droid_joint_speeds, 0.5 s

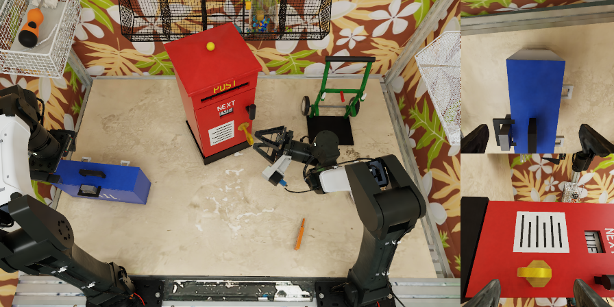R joints 14 117 47 73 -59 -89, 393 -55 146, 28 96 2, -3 -1 100, 70. L joints 26 103 100 -84 -4 -59, 303 460 179, 1 9 -100, 99 -10 0, 92. Camera -5 10 855, 45 2 -89, 1 -100 -2

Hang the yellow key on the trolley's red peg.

[0.06, 0.02, 0.06, -0.07, 0.08, -0.01, 0.24, 0.00, 0.00, 0.00, 0.00, 0.00, 0.00, 0.00]
